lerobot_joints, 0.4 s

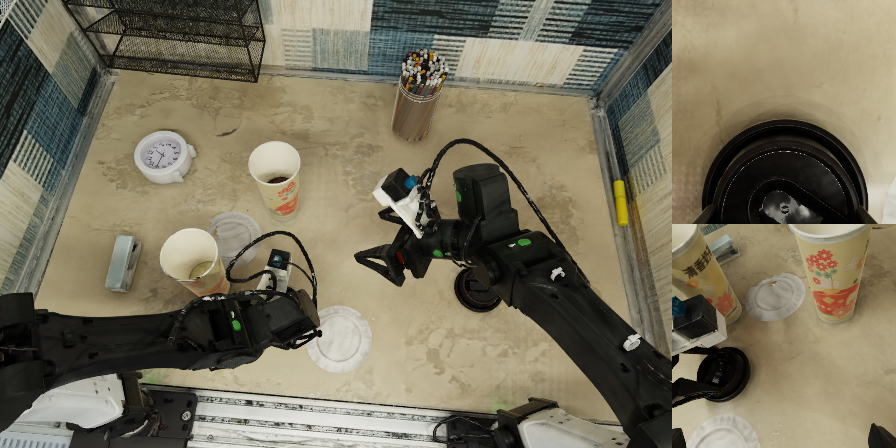R joints 24 76 49 -18 -42 -18, 271 -65 184, 21 82 -53, 89 -39 -24, 92. L joints -64 84 37 -26 -24 -49, 181 94 36, 47 -7 -88, -18 -98 -2, 65. Camera -19 -21 834, 43 3 -90, 8 -100 1
{"right_j1.pos": 23.9, "right_j2.pos": 76.1, "right_j3.pos": 49.2, "right_j4.pos": -18.2, "right_j5.pos": -41.7, "right_j6.pos": -18.3, "right_grip.pos": 99, "left_j1.pos": -63.8, "left_j2.pos": 83.6, "left_j3.pos": 36.6, "left_j4.pos": -25.5, "left_j5.pos": -24.1, "left_j6.pos": -48.8, "left_grip.pos": 69}

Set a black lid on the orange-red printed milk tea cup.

{"right_j1.pos": 23.9, "right_j2.pos": 76.1, "right_j3.pos": 49.2, "right_j4.pos": -18.2, "right_j5.pos": -41.7, "right_j6.pos": -18.3, "right_grip.pos": 100, "left_j1.pos": -65.2, "left_j2.pos": 78.2, "left_j3.pos": 49.4, "left_j4.pos": -43.2, "left_j5.pos": -22.0, "left_j6.pos": -45.9, "left_grip.pos": 54}
